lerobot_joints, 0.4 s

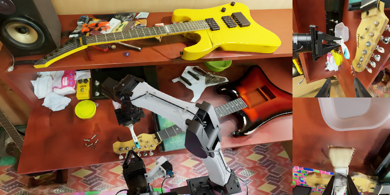R joints 46 126 113 -80 -4 34, 283 -4 108, -8 2 -100, 19 -98 -3, 21. L joints -92 104 74 -70 -61 -16, 136 5 169, 88 4 -47, -46 -11 -88, 40. Camera 14 16 794, 48 -14 -87, -17 -98 6
{"right_j1.pos": 45.5, "right_j2.pos": 126.3, "right_j3.pos": 113.3, "right_j4.pos": -79.8, "right_j5.pos": -3.8, "right_j6.pos": 34.3, "right_grip.pos": 22, "left_j1.pos": -92.5, "left_j2.pos": 103.6, "left_j3.pos": 73.8, "left_j4.pos": -69.8, "left_j5.pos": -61.5, "left_j6.pos": -16.2, "left_grip.pos": 42}

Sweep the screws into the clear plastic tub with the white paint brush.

{"right_j1.pos": 44.7, "right_j2.pos": 126.8, "right_j3.pos": 114.2, "right_j4.pos": -82.1, "right_j5.pos": -3.5, "right_j6.pos": 40.8, "right_grip.pos": 0, "left_j1.pos": -93.0, "left_j2.pos": 107.0, "left_j3.pos": 76.1, "left_j4.pos": -68.0, "left_j5.pos": -65.2, "left_j6.pos": -10.7, "left_grip.pos": 42}
